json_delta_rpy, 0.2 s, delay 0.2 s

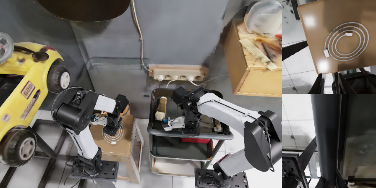R 158 -132 89, -5 0 -100, 100 -1 -5, 15. L 206 239 -39, 0 22 -98, 98 -20 -4, 29. Camera -247 -16 887, 60 11 -79, 10 -99 -6

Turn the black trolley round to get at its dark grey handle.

{"right": {"position": {"x": 1.1, "y": -3.1, "z": -1.0}, "rotation": {"roll": 0.0, "pitch": 0.1, "yaw": 1.9}, "grip": 0.00}, "left": {"position": {"x": -2.4, "y": -2.2, "z": -11.0}, "rotation": {"roll": 1.0, "pitch": -0.1, "yaw": 1.8}, "grip": 0.30}}
